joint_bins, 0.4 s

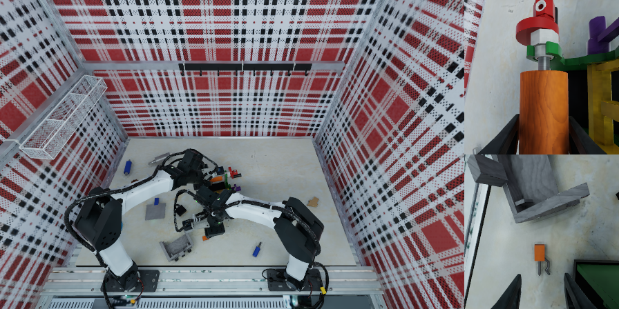R joints 57 100 68 -44 -15 -48, 163 25 69, -9 35 -93, 96 28 1, 45. L joints -34 101 73 -22 4 47, 380 28 121, 47 -42 -77, -88 -22 -42, 48. Camera -124 -71 879, 65 0 -76, 0 -100 0

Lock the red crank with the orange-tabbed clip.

133 138 122 144 130 133 124 128 128 128 128 128 128 7
